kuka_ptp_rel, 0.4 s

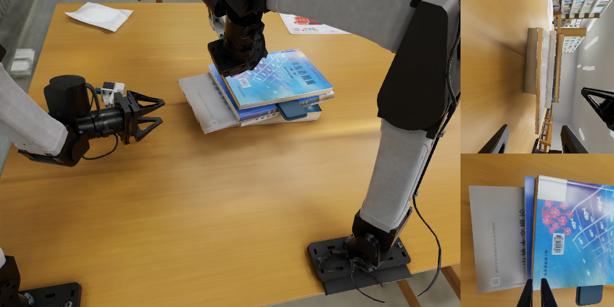R joints 33 110 101 -63 17 15, 389 -113 167, 41 -8 -91, 22 -96 19, 11. L joints -17 115 39 58 49 -75, 368 63 75, 37 -90 -21, 5 -20 98, 53. Camera -101 24 552, 56 -18 -81, -18 -98 9

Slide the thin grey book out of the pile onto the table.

R: PTP_REL {A1 1.14, A2 3.31, A3 2.79, A4 -0.15, A5 0.55, A6 0.63}
R: GRIP(9.4)
L: PTP_REL {A1 -1.19, A2 5.42, A3 1.35, A4 8.05, A5 -0.41, A6 -4.56}
L: GRIP(52.6)
